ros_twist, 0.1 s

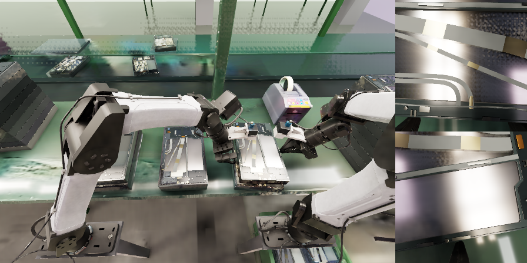R 239 -339 67, 11 49 -87, 97 -23 0, 0. L 252 -153 59, -1 -50 -87, -100 5 -1, 94. Camera -71 -17 557, 64 -3 -77, -3 -100 1

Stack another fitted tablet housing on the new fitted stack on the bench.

right_twist: {linear: {x: 0.003, y: -0.002, z: -0.004}, angular: {x: 0.00, y: 0.00, z: 0.00}}
right_gripper: {position: 0.000}
left_twist: {linear: {x: 0.000, y: 0.000, z: 0.000}, angular: {x: 0.00, y: 0.00, z: 0.00}}
left_gripper: {position: 0.094}
